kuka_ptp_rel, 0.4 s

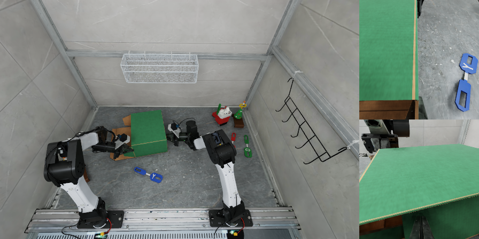R joints 22 131 70 44 -61 -15, 416 28 76, 9 99 -15, 100 -9 -2, 0. L joints 9 105 61 -47 60 88, 322 205 83, 12 -86 -49, -98 -16 5, 3. Camera -124 -42 876, 65 -2 -76, -1 -100 2

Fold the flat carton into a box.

R: PTP_REL {A1 1.71, A2 0.86, A3 0.96, A4 1.00, A5 1.88, A6 1.28}
L: PTP_REL {A1 -0.05, A2 1.27, A3 1.59, A4 -1.83, A5 0.08, A6 0.29}
L: GRIP(0.0)
